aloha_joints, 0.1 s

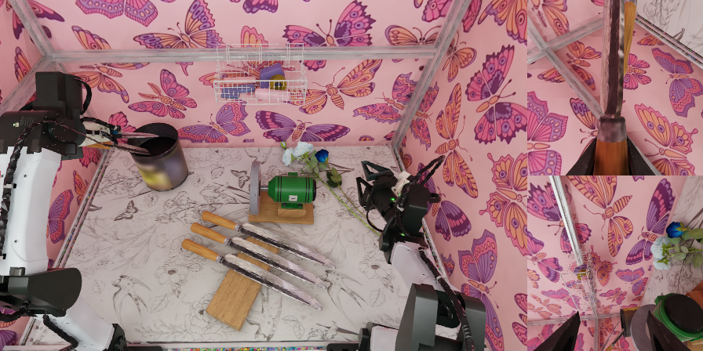R joints -15 74 35 32 -31 88, 401 -320 250, 95 29 -10, -11 0 -99, 61. L joints -1 97 126 -75 -39 84, 382 404 413, 54 62 -57, -68 -7 -73, 25. Camera -119 -51 882, 63 0 -77, -1 -100 -1
[-0.017, 1.694, 2.201, -1.317, -0.678, 1.470, 0.27, -0.254, 1.285, 0.616, 0.557, -0.550, 1.539, 0.67]

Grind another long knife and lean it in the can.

[-0.033, 1.711, 2.191, -1.295, -0.701, 1.484, 0.00, -0.254, 1.285, 0.616, 0.557, -0.550, 1.540, 0.67]
